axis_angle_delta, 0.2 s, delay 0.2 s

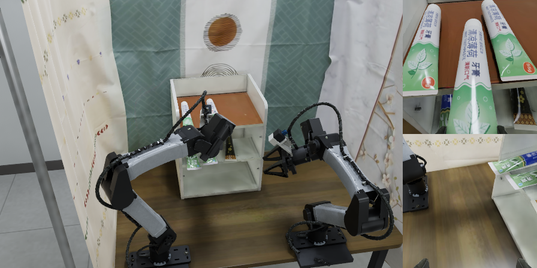R 127 -111 257, 22 89 -40, 97 -25 -1, 70. L 229 81 329, 93 -7 -36, -8 -100 -2, 38. Camera -862 248 1061, 83 -12 -55, -15 -99 -1

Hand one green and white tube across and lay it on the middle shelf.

right position: 0.1 0.2 0.2; rotation: 0.29 -0.55 0.78 1.2; gripper: 6.9
left position: -0.7 -0.4 4.2; rotation: 0.25 0.17 -0.95 9.9; gripper: 0.0
